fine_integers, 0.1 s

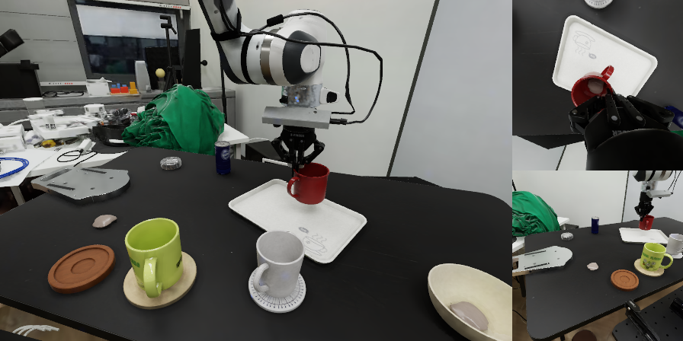R 618 -251 115, 0 -3 -100, 15 99 -3, 6. Camera 33 -261 392, 89 17 -43, 20 -98 3
61784,-25121,11468,2391,31269,-505,611

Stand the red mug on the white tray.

62770,-24963,8758,2634,31375,-61,0
